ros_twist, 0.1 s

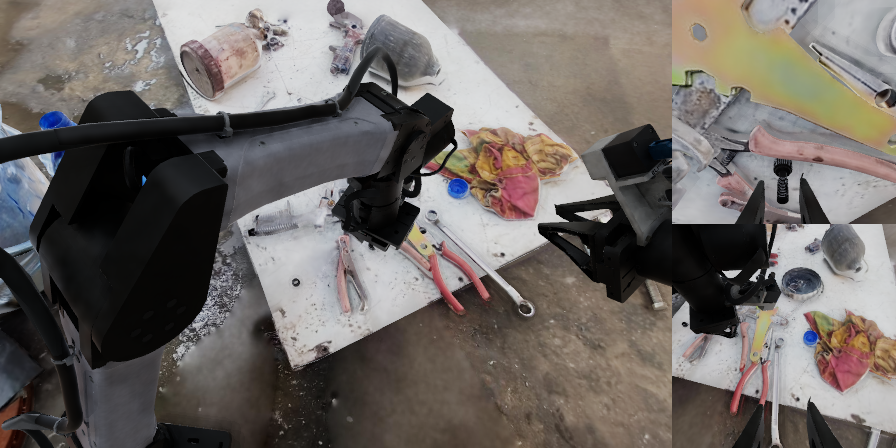R 278 -207 175, 57 58 -58, 70 -71 -1, 28. L 306 -6 30, -2 1 -100, -41 -91 0, 23. Camera 54 -7 562, 46 10 -88, 11 -99 -5

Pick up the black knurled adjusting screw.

right_twist: {linear: {x: 0.000, y: 0.000, z: 0.000}, angular: {x: 0.00, y: 0.00, z: 0.00}}
right_gripper: {position: 0.028}
left_twist: {linear: {x: 0.000, y: 0.000, z: 0.000}, angular: {x: 0.00, y: 0.00, z: 0.00}}
left_gripper: {position: 0.011}
